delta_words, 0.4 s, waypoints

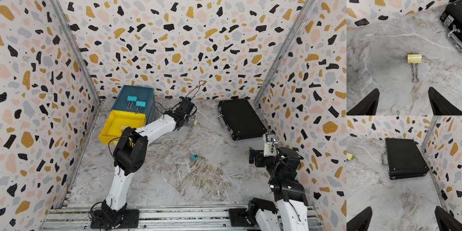R 417 664 385, 13 46 88, 98 -16 -5, 89. L 87 733 617, 23 71 66, 95 -1 -31, 71. Camera 874, 2 75 66, 100 -3 0

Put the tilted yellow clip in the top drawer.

R right 0 tipaway 0 L right 57 down 66 away 53 tipaway 4 ccw 1 tipright 1 open 1
